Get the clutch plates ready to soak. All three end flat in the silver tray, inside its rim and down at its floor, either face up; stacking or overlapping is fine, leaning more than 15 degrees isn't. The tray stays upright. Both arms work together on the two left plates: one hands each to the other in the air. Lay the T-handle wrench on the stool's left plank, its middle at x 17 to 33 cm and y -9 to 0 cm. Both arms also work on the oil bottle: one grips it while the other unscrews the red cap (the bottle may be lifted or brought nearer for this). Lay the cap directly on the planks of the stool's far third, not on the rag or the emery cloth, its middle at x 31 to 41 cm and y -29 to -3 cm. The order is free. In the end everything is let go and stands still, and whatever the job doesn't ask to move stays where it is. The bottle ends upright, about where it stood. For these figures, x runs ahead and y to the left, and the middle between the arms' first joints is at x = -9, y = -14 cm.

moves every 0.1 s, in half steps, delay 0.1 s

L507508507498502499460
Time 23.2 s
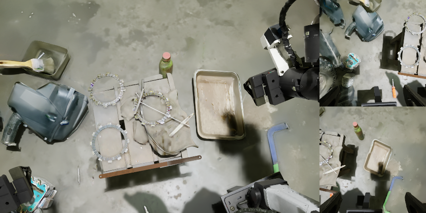C574 R563635311483589542593500538093 L423633255483589543594500535093

L514518514496504499460
L525534524494506498468
L534546532491506499488
L538554537489506498494
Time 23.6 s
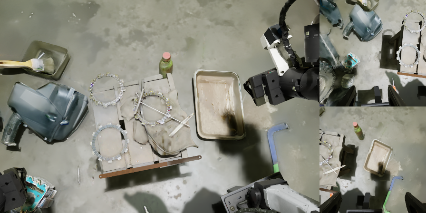C574 R563635311483589542593500538093 L426636257485589542595501532045

L537554542491504499500
L536556543490504501500
L536556543490504501500
L534554542490504501500
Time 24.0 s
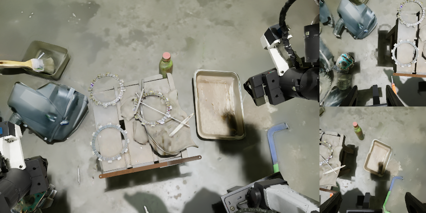C574 R563635311483589542593500538093 L433645264489592538597501525042

L534556542490504501500
L534558542490504501500
L534558542488504499500
L535560541488504499500
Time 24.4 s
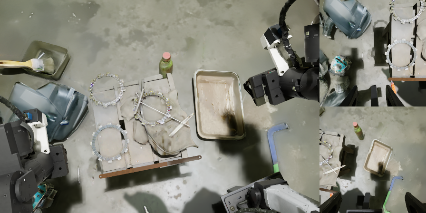C574 R563635311483589542593500538093 L440654271492594533598502519042

L535562538488504499500
L535566533490504501500
L535568531490504501500
L521548519493500500500
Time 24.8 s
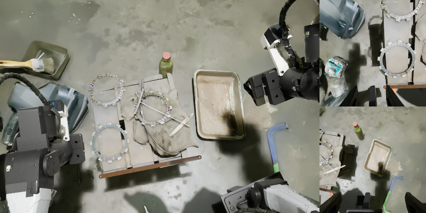C574 R563635311483589542593500538093 L445662276494596528599502514042

L517546514494500501500
L515544510
L516548508494500501500
L514548507493500500500
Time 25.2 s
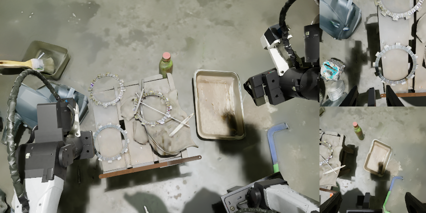C574 R563635311483589542593500538093 L449671279494596526599503512042

L508540506
L507534500
L507530497
L504524498
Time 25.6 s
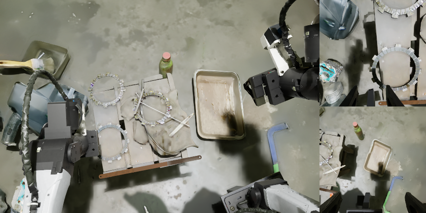C574 R563635311483589542593500538093 L451676281495597524599503511042

L502524497496500502500
L502526497
L503530492494500501500
L503526492494500501500
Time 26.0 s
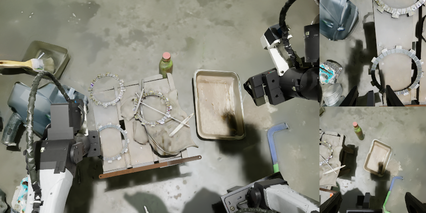C574 R563635311483589542593500538093 L451678281494597525599503511042

L502518494494500501500
L502512494
L502512494
L503512492494500501500
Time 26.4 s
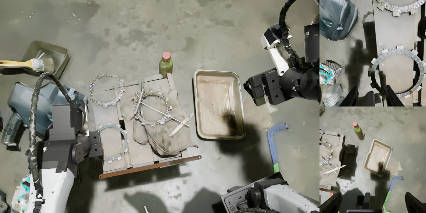C574 R563635311483589542593500538093 L451680281494597525599503511042

L503512492494500501500
L501510491494498501500
L500508493
L499504494
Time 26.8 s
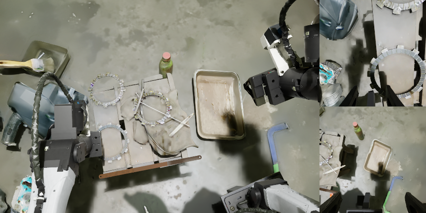C574 R563635311483589542593500538093 L452681281494597524599503511042

L499502494
L501502496
L501500496
L501502496
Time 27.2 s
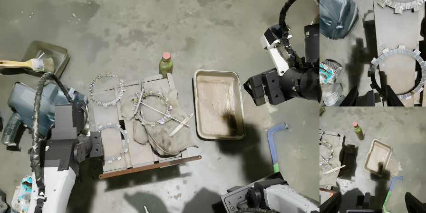C574 R563635311483589542593500538093 L451681281494597524599504512042

L501500496
hold
hold
hold
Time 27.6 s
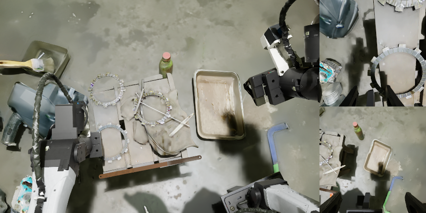C574 R563635311483589542593500538093 L452681280494597523599504512042

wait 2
L498506499
L498512499
L497512501
L496510507
L495510511
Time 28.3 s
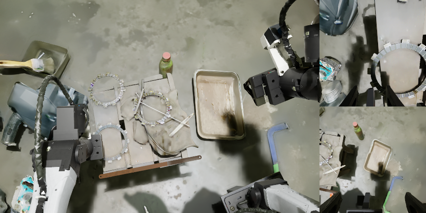C574 R563635311483589542593500538093 L452683278494598520599504512042

L495510511
L495510511
L494512513
L494510513
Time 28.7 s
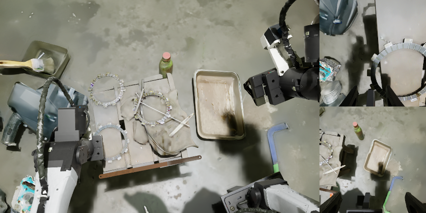C574 R563635311483589542593500538093 L452685278494598520599504512042

L495512511
L496514514
L497512512
L497512512
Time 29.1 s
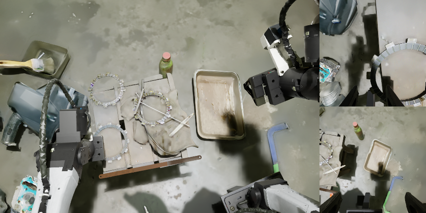C574 R563635311483589542593500538093 L452687278494598520599504512042

L496512514
L496512514
L496514514
L497514512
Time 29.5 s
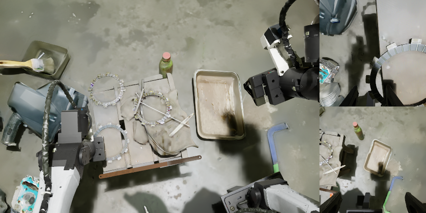C574 R563635311483589542593500538093 L452690278494598520599504512042

L497512512
L500500500500500500500
L500500500
hold
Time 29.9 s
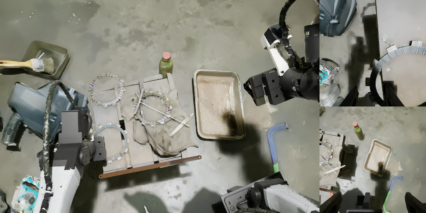C574 R563635311483589542593500538093 L452690279494597522599504512042

hold
R494502498501502506468 L496500502500500500460
R489504498501504513468 L496500502500500500460
R481506497503506524482 L496500502500500500481
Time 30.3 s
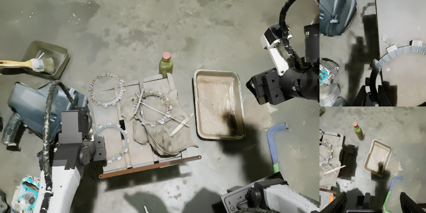C574 R563635311483589542593500537070 L452690279494598521599504512014

R473502494507508533500 L499500502502500501492
R466498494508510542500 L499498502502500501492
R459496497509510547500 L499500502500500500492
R455494499508510549500 L497488501
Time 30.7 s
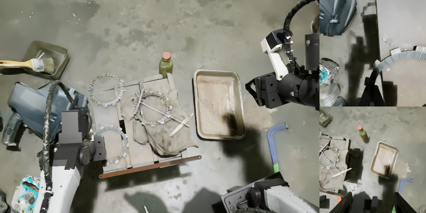C574 R560638310474586544594512533061 L452690279494598521599504512009

R454494500507508551500 L497478501
R454492500508508553500 L499454504506498494492
R454490500508506553500 L502432508512496489492
R453486498508506553500 L508414513523492477492
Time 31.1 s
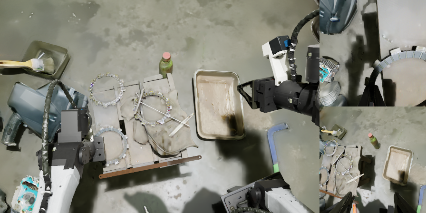C574 R555640308459578548591531528061 L451689278494598519599504512009

R452484499506504555500 L515400513531490465492
R453484498506502555500 L525396512538490458492
R456482497505500554500 L533400515541490453492
R457480495504498555500 L542410516542492451492
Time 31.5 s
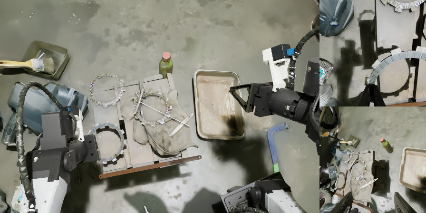C574 R549641307444566551582551524061 L452678278505596529598490517009

R457478495504496555500 L544418517543494450492
R458480491502492554500 L547428527542494449492
R457478488500490553500 L548432540542494449492
R460476488500488553500 L553434557545496448492
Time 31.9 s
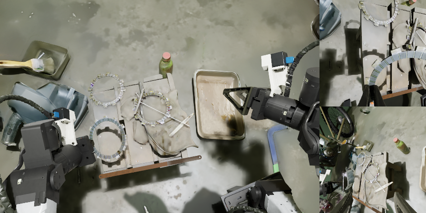C574 R544642306430551550568570523061 L456670279523587544592466519009

R461476486499488552500 L556434567546496446492
R464476485497486551500 L560430576544498445492
R464474485495484550500 L562426583543498442492
R463472487494482549500 L570430586541502443492
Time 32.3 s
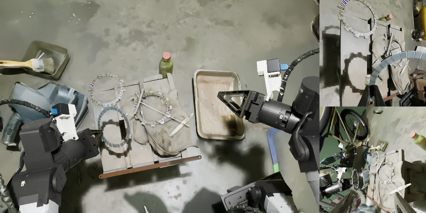C574 R540643304420537547551583521061 L462667285537575554582446518009

R465472488490480547500 L575444582535506441492
R461468493489480545500 L587450575529510440492
R460466499487478542500 L588446569529514440492
R455466503483476539500 L592446560526516440492
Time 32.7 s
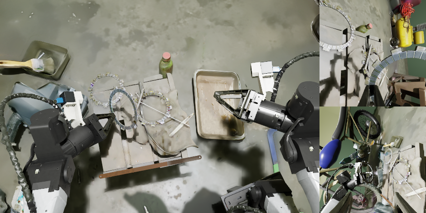C574 R535643303410520540528595515061 L472664297555556563563423513009

R453466505482478538500 L595446549523520441492
R449470497480476537500 L598450537519524443492
R448468491479476534500 L600452526516526443492
R442466493485478529500 L600456512514530447492
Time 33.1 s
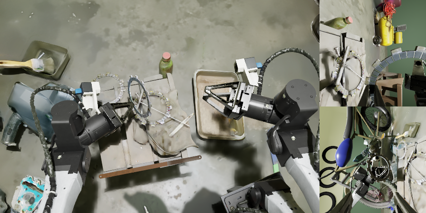C574 R528642305405510531512599505061 L483665304568540561543410510009

R440468493489482524500 L598460501510532449492
R445474496496490517500 L588460491508532455492
R453480505501498510500 L576462484510530461492
R472484510503502507500 L552458484513522473492
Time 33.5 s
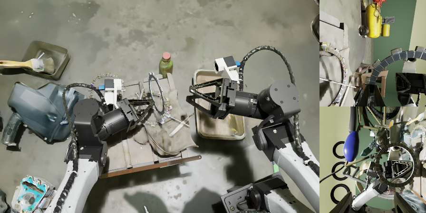C574 R517640303402500518499600495061 L498667307583522551520402510009

R477484513505504503500 L539460481515520478492
R476482515505504503500 L534464482512518482492
R469480513508504503500 L528470483512514486492
R469480513508504503500 L521476483511512491492
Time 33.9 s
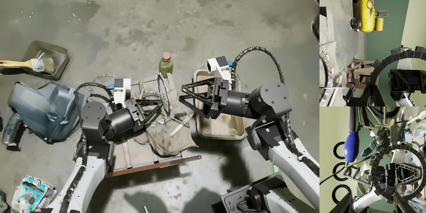C574 R513640304402500518499600493061 L504665306588514545510401509009

R479480513508504503500 L513476485513510495492
R481480514508504503500 L509474489515508496492
R481478511509504504500 L508476488512508496492
R478480512509502504500 L508478488512508496492
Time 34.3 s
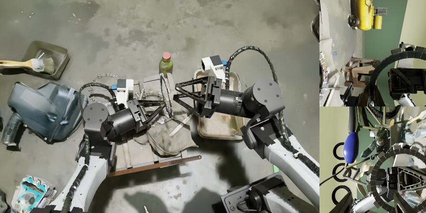C574 R510640304402500519499600493061 L505665305589511544508401509009

R484480509509502504500 L507482490511506498492
R483480510509502504500 L504486493508504498492
R483478508509502504500 L505490496506502499492
R480478508509502504500 L503494499
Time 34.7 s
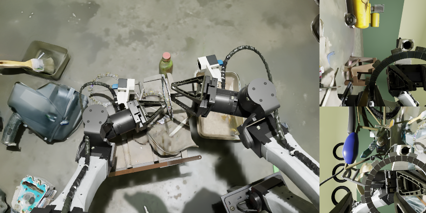C574 R508640305402500519499600493061 L506663304590509542507400505009

R486478507508502503500
R492478509508502503500
R496480507508502503500
R496482507508502503500
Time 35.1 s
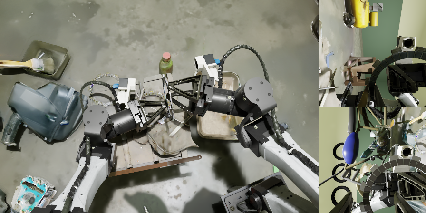C574 R506640305402500519499600493061 L506662304591508542507400503008

R497486505508502503500
R495484504508500503500
R495486504508500503500
R496488502506500502500
